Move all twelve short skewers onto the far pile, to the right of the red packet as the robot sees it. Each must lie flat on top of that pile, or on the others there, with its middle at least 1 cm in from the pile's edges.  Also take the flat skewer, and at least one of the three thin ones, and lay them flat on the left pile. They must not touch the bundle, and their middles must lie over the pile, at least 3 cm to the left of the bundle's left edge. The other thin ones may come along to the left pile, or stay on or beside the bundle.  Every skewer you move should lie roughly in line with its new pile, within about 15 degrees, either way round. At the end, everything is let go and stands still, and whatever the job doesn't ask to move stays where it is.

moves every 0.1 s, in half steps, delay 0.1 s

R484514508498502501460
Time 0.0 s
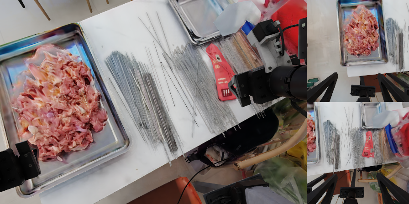C571 R557612303483587546594500534092 L427615259484589543594500534092

R469530514496504500460
R449546519494504501468
R440554524492504502487
R450544526495506503494
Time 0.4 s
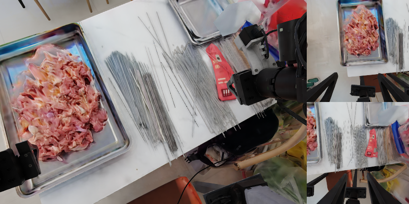C571 R551618303482589542593502536043 L427615259484589543594500534092

R450542526497508504500
R446544525497508504500
R442546523495506504500
R437550525495506503500
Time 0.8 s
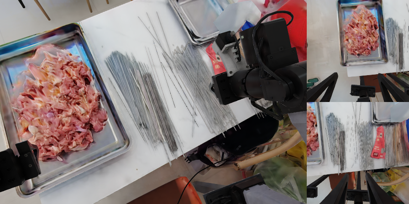C571 R541626305480591537593505536041 L427615259484589543594500534092

R437550525495506503500
R439548524495506504500
R438548523494506505500
R435550522494506505500
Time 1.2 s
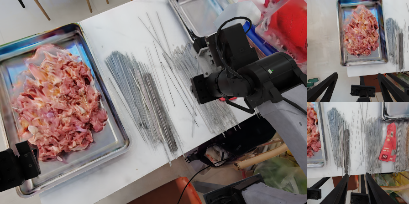C571 R531635307479593531593509536040 L427615259484589543594500534092

R433550518493504508500
R429552513491502509500
R426552512489502510500
R421550511488500512500
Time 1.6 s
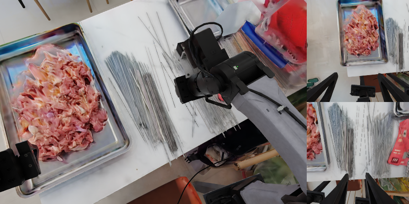C571 R522643309478594527593512536040 L427615259484589543594500534092

R416548513489500514500
R413542517490500516500
R416532519493500514500
R417532521493500514500
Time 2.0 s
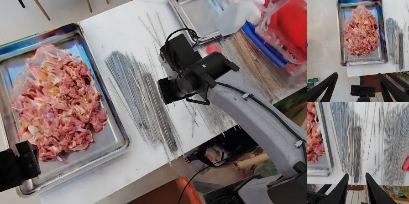C571 R511653310475595519592517535040 L427615259484589543594500534092

R415530522493500514500
R422530521493500514500
R425540520493500512500
R431544517492500511500
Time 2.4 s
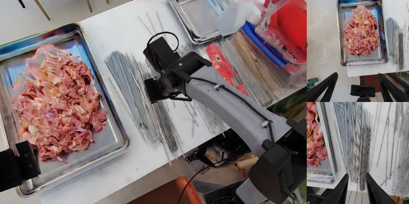C571 R501661312473595515591521535040 L427615259484589543594500534092

R443532516493500510500
R455530512493500510500
R465528510495500509500
R469528510497500508500
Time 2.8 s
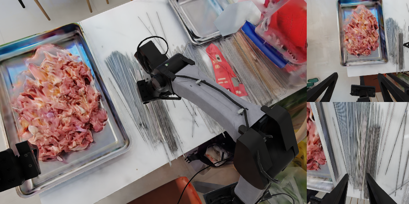C571 R495668314471595510591524534040 L427615259484589543594500534092

R474522506496500506500
R477522502
R481524498
R483526497
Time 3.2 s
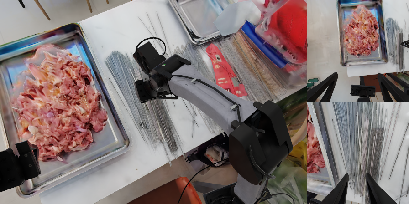C571 R493671315470595511591525534040 L427615259484589543594500534092

R486530493
R495526494495498498500
R499518494496498495500
R505512497496498495500
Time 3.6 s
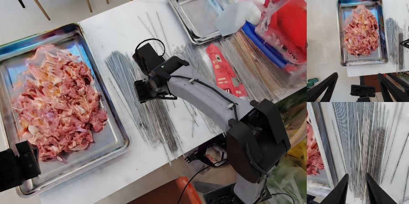C571 R493673316469594511591526534040 L427615259484589543594500534092

R505508497
R505508497
R503508496
R503508496
R503508496
R503508496
R503508496
R503508496
R503502496
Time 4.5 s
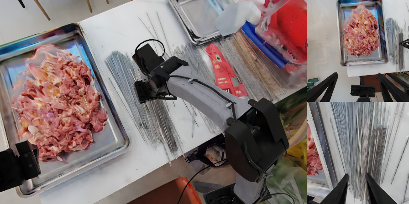C571 R493674316470595510591525534040 L427615259484589543594500534092

hold
R501496497
R501496497
R501496497
R502496499
hold
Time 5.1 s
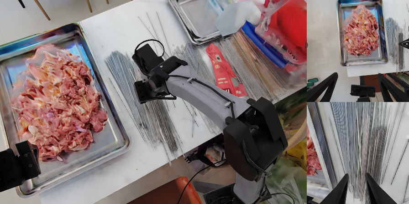C571 R493675316470595510591525534040 L427615259484589543594500534092

hold
hold
hold
R505508496492498497500
R507516492484496494500
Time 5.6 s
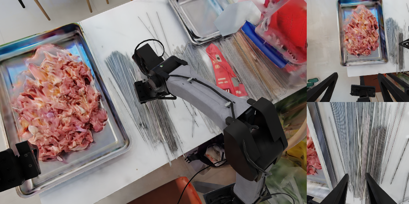C571 R493674315471595509591525534040 L427615259484589543594500534092

R507518490482496495500
R510522484481496493500
R517520483481498493500
R515518484482498495500
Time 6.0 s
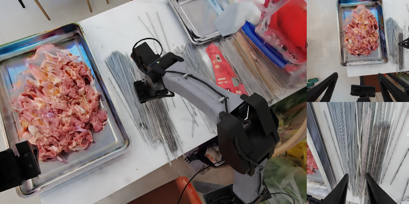C571 R493677315474596503591524535040 L427615259484589543594500534092

R510514489486500498500
R509514487485500496500
R509514487485500496500
R506514489489500496500
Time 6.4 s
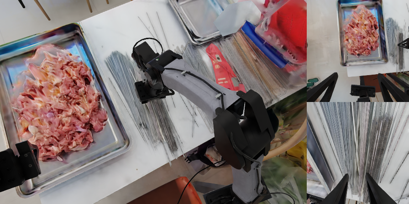C571 R494678315476597498591523534040 L427615259484589543594500534092

R506512489494502496500
R504508489
R504506489
R505508491
R506508493
R506506493
R506508493
R506508493
R505508491
R505506491
R505508491
R506506493
R506506493
R506508493
R504514494496502497484
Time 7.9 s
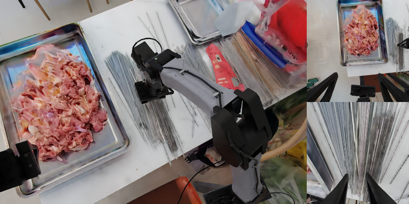C571 R495679314477597496591523534040 L427615259484589543594500534092

R503522496496500495484
R505530496493500494492
R505532496493500494500
R506526493494500496500
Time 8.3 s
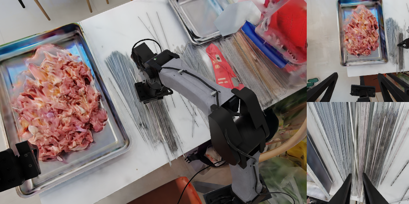C571 R495682314478597495592522533025 L427615259484589543594500534092

R504520494494500496500
R506520493494500496500
R506522493494500496500
R505520491494500496500
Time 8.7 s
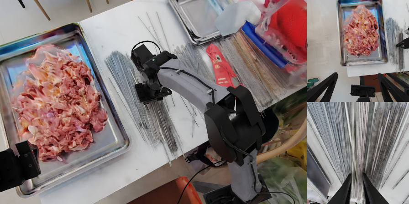C571 R495684314480598493592521533025 L427615259484589543594500534092

R505520491494500496500
R505516491
R505516491
R505516491
R505516491
R505516491
R506516493
R506516493
R506514493
R505514491
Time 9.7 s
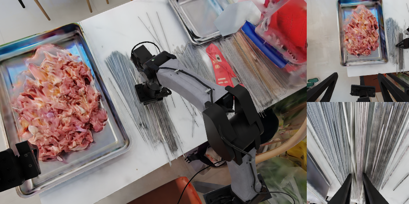C571 R495685314480598492592521533025 L427615259484589543594500534092

R505516491
R505514491
R505514491
R505516491
R505520491
R507524490494500496500
R507524490494500496500
R507524490494500496500
R507524490494500496500
R507524490494500496500
R507524490494500496500
R506524489494500496500
R506524489494500496500
R506524489494500496500
R507524490494500496500
R507524490494500496500
R507524490494500496500
R507524490494500496500
R507524490494500496500
R506524489494500496495
R506524489494500496495
R506524489494500496492
R505524491496500495492
R504524489496500495492
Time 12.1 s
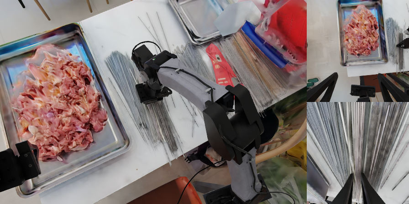C571 R496685314481598492592521532017 L427615259484589543594500534092

R501522488496500497493
R499522489495500498495
R497522488495498498495
R497522488496498500495
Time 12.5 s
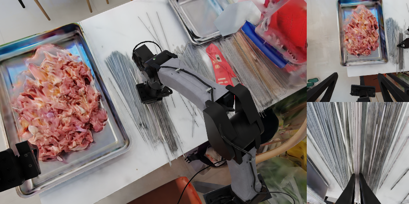C571 R497685314482598492593520532010 L427615259484589543594500534092

R497520488496498500495
R497522488496500500506
R497520488
R497520488
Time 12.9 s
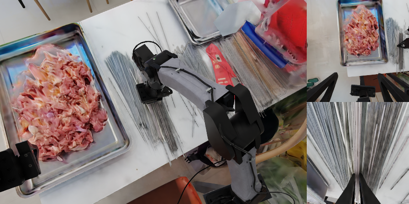C571 R497685314482598492593520532010 L427615259484589543594500534092

R497522488
R497522488
R497522488
R497522488
R497522488
R497522488
R497522488
R497522488
R497522488
R497520488
R499478487499498503500
R499436487503498505500
R505406482
R511376477
R541356489508498503500
R569344505513496500500
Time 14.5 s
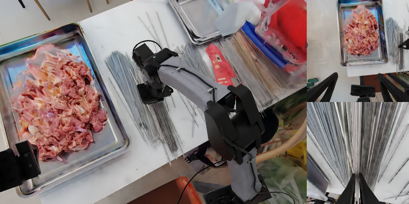C571 R498681312484598489593519532010 L427615259484589543594500534092

R561370507514496502500
R577408513512498497500
R586440508509498491500
R589454507508496489500
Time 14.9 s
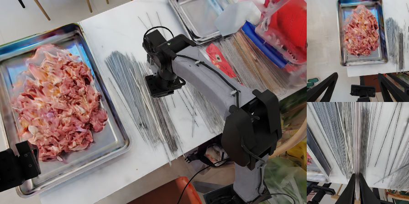C571 R506669314484598491593518533010 L427615259484589543594500534092

R598456511510496489500
R602454516512496488500
R594454516515494489500
R593454518515494489500
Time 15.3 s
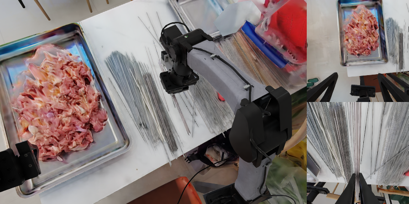C571 R519670318490599490594513532010 L427615259484589543594500534092

R594456518515494489500
R590456517515494491500
R593460518513494490500
R592464521514494487500
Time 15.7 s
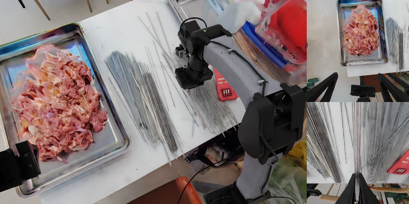C571 R534671323495600492594508533010 L427615259484589543594500534092

R585466522512492488500
R585472526512492488500
R588476532512494488500
R586482537512494488500
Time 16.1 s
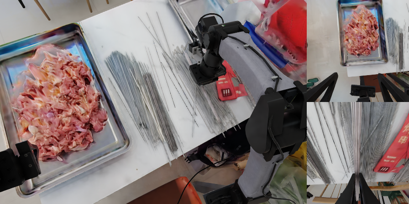C571 R545671326498600494594504535010 L427615259484589543594500534092

R587482543514494487500
R587482550516494486500
R585480553517494485500
R587478554519494484500
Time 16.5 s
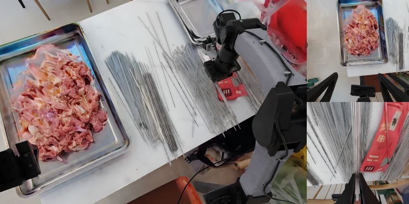C571 R558671331503600495593500536010 L427615259484589543594500534092

R590476555519494484500
R587476554519494484500
R592480554519494484500
R593482552517494485500
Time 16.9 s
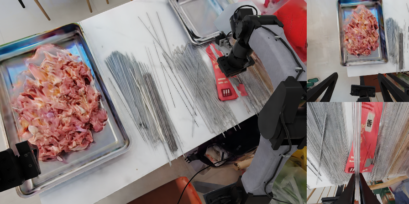C571 R571672336507600498593494537010 L427615259484589543594500534092

R587482550517496485500
R586490550516496486500
R585500553516496486500
R566498546515496489500
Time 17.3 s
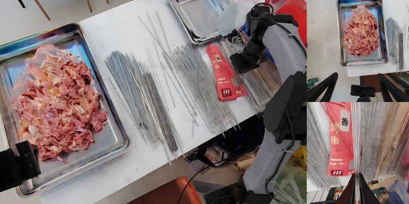C571 R583674341511599500592490537010 L427615259484589543594500534092

R550514536511496490500
R533522529510496493500
R525520526510498493500
R520524524510500493500
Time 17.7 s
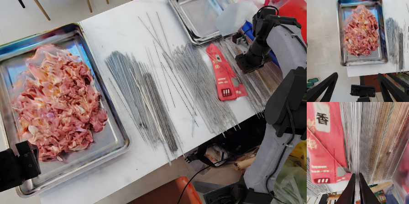C571 R589680343512599499592489539010 L427615259484589543594500534092

R517522518510500493500
R517522517508500494500
R517518517508502494500
R517512517508502494500
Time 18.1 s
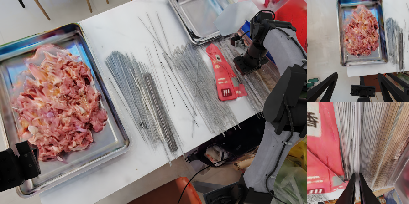C571 R590685345512599500591489540010 L427615259484589543594500534092

R517514512508502494500
R507508510507504497500
R498502510506504499500
R498502510506504499500
R501502511506504499500
R502502510508504498500
R502502510507504497500
R502502510507504497500
R504502509506504499500
R504502509506504499500
R504502509506504499500
R502502510507504497500
R502502510507504497500
R502502510507504497500
R504502509506504499500
R504504509506504499500
R510504511506504499500
R513504514506504499500
R511504515506504499500
R509504515506504499500
R511504515508504498500
R511504515507504497500
R511504515505504497500
R509504515506504499500
R509504514506504499500
R509504515506504499500
R509504515506504499500
R509504515508504498500
R511504515507504497500
R511504515507504497500
R511504515506504499500
R509504514506504499514
R509504514506504499509
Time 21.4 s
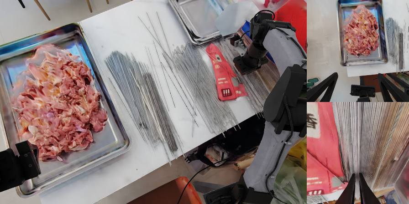C571 R589685345511599500591490540014 L427615259484589543594500534092

R511504515507504497500
R515504517507504497500
R514504516507504497500
R514504516507504497500
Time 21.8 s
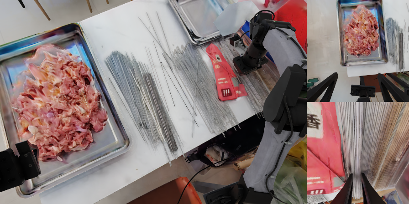C571 R589685345511599500591490540019 L427615259484589543594500534092

R514504516507504497500
R514460516511504495500
R513416514517504494500
R509386505517504494500
R503358496517504494500
R476358476513504499500
R451370457508504503500
R433394443503506507500
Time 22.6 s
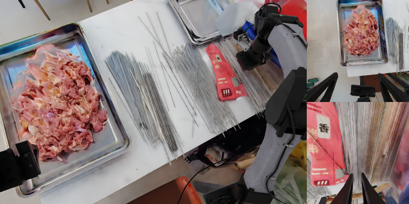C571 R589676346511599505592488538019 L427615259484589543594500534092

R412422440502504510500
R401442440501504513500
R414448450503504512500
R416448458508506512500
